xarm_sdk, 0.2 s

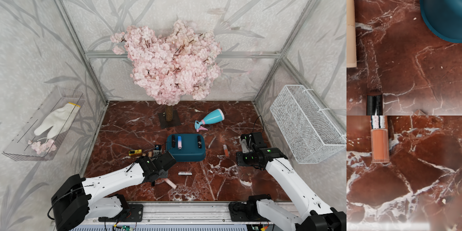R 220 -287 115, 35 -1 -94, -1 -100 0, 38. L 185 135 91, 43 -2 -90, -3 -100 1, 38. Camera -117 60 889, 63 0 -77, 0 -100 0
right.set_servo_cartesian([220.0, -286.8, 115.3, 179.8, -20.4, -0.5])
right.set_gripper_position(339)
left.set_servo_cartesian([184.8, 135.3, 90.8, 179.5, -25.5, -1.6])
left.set_gripper_position(338)

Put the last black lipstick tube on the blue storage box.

right.set_servo_cartesian([220.1, -286.9, 115.5, 179.8, -20.4, -0.5])
right.set_gripper_position(341)
left.set_servo_cartesian([156.4, 154.7, 88.8, 179.8, -27.1, 0.4])
left.set_gripper_position(348)
